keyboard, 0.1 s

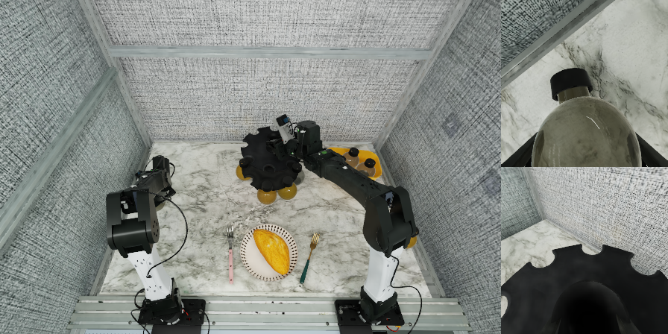R 86 636 645, -60 39 70, 76 1 65, 38. L -378 836 502, -45 88 17, 58 14 80, 79. Camera 888, 0 77 63, 100 0 0

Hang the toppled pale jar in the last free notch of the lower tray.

R> x6 L> d12 r1 s9 x5
